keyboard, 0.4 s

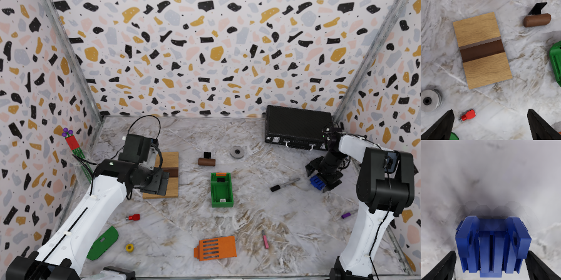R 447 826 525, 0 100 2, 52 1 -85, 79. L -166 681 425, 9 86 51, 99 0 -17, 88. Camera 848, 2 75 66, 100 -3 0

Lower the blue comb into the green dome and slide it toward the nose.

R> x59
